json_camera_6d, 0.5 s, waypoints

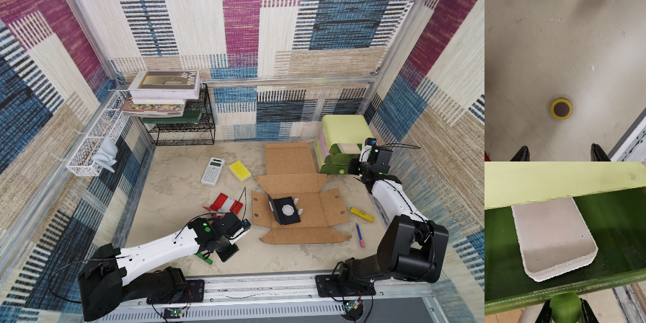R 485 5 868, 22 -24 95, 97 18 -18, 23. L -49 323 779, 23 49 84, 59 62 -52, 47. Camera 883, -3 -63 -78
{"right": {"position": [0.485, 0.005, 0.868], "rotation": [0.129, -0.953, -0.275, 0.967, 0.182, -0.177], "gripper": 0.023}, "left": {"position": [-0.049, 0.323, 0.779], "rotation": [0.778, -0.612, 0.144, 0.585, 0.621, -0.522], "gripper": 0.047}}

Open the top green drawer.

{"right": {"position": [0.480, 0.056, 0.827], "rotation": [0.131, -0.955, -0.268, 0.967, 0.182, -0.177], "gripper": 0.000}, "left": {"position": [-0.049, 0.323, 0.779], "rotation": [0.776, -0.610, 0.157, 0.589, 0.615, -0.525], "gripper": 0.046}}
